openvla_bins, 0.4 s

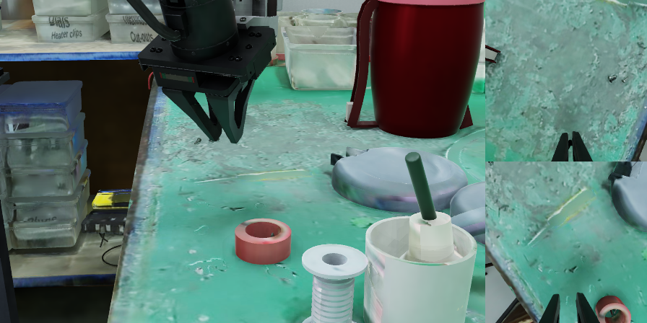R -16 -32 577, 16 76 63, 89 16 -43, 17. L 1 -136 852, 16 99 -2, -89 13 -44, 6. Camera 256, -1 -94 -35

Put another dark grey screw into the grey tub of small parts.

120 121 155 135 138 126 49 145 114 157 125 105 118 9
